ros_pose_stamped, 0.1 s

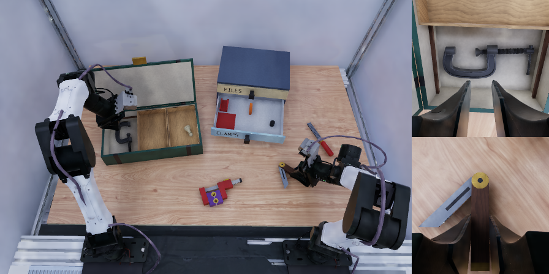R 260 -274 29, 49 68 -54, 80 -60 -3, 20. L 404 343 105, 13 -47 -87, -98 -20 -3, 25. Camera -176 13 974, 52 2 -85, 1 -100 -1
right_pose: {position: {x: 0.2600, y: -0.2740, z: 0.0290}, orientation: {x: -0.790, y: -0.384, z: -0.422, w: 0.225}}
right_gripper: {position: 0.0200}
left_pose: {position: {x: 0.4036, y: 0.3430, z: 0.1046}, orientation: {x: 0.748, y: -0.613, z: 0.206, w: 0.147}}
left_gripper: {position: 0.0246}

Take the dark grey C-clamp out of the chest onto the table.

right_pose: {position: {x: 0.2641, y: -0.2788, z: 0.0207}, orientation: {x: -0.792, y: -0.382, z: -0.425, w: 0.213}}
right_gripper: {position: 0.0067}
left_pose: {position: {x: 0.3933, y: 0.3274, z: 0.0844}, orientation: {x: 0.735, y: -0.617, z: 0.210, w: 0.186}}
left_gripper: {position: 0.0258}
